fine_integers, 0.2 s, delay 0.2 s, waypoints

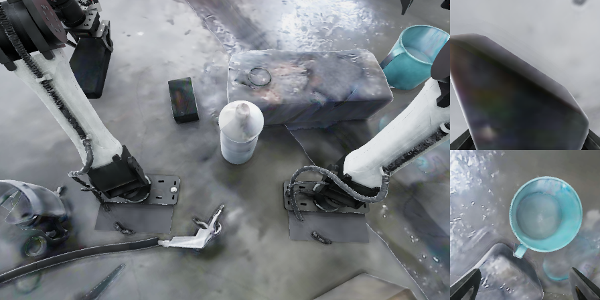R 362 -410 200, 18 -27 -94, -59 -80 12, 94. L 393 408 58, -2 -1 -100, -3 -100 1, 87. Camera -78 4 547, 33 3 -94, 4 -100 -1
36218,-40952,19968,27706,-8854,3869,9381,39281,40754,5843,31300,-509,-358,8673

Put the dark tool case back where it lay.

36236,-41000,19977,27828,-8930,3821,9391,39936,37280,2343,31236,606,-447,6282
